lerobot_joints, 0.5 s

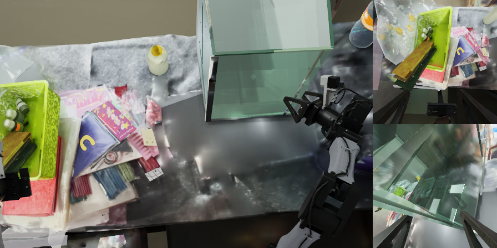R joints -34 109 72 -8 -68 -3, 452 -425 172, 75 61 -25, 36 -69 -63, 92. L joints 13 76 100 -85 6 11, 271 359 313, 47 2 -88, 2 -100 -2, 92. Camera -11 -49 1431, 31 -4 -95, -11 -99 0
{"right_j1.pos": -34.4, "right_j2.pos": 109.1, "right_j3.pos": 72.5, "right_j4.pos": -7.9, "right_j5.pos": -67.7, "right_j6.pos": -3.0, "right_grip.pos": 100, "left_j1.pos": 13.0, "left_j2.pos": 76.1, "left_j3.pos": 99.6, "left_j4.pos": -85.1, "left_j5.pos": 5.6, "left_j6.pos": 11.2, "left_grip.pos": 100}

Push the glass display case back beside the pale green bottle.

{"right_j1.pos": -30.0, "right_j2.pos": 112.3, "right_j3.pos": 77.5, "right_j4.pos": -15.5, "right_j5.pos": -70.5, "right_j6.pos": -8.7, "right_grip.pos": 100, "left_j1.pos": 13.0, "left_j2.pos": 76.1, "left_j3.pos": 99.6, "left_j4.pos": -85.1, "left_j5.pos": 5.6, "left_j6.pos": 11.2, "left_grip.pos": 100}
